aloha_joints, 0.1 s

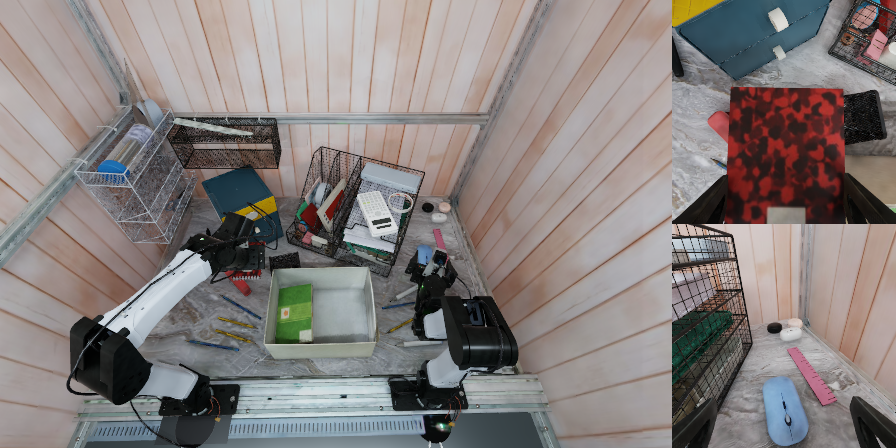R joints -2 90 11 73 19 4, 357 -371 122, 93 -35 -10, -35 -93 -5, 97. L joints -23 83 72 -52 -11 -23, 333 197 171, 48 1 -88, 3 -100 1, 80. Camera -120 -55 886, 63 -1 -77, -2 -100 0
[-0.406, 1.447, 1.256, -0.914, -0.195, -0.404, 0.82, -0.030, 1.566, 0.195, 1.273, 0.327, 0.077, 1.00]

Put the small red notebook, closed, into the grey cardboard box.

[-0.705, 1.489, 1.394, -1.072, -0.449, -0.728, 0.40, -0.030, 1.566, 0.195, 1.273, 0.327, 0.077, 1.00]
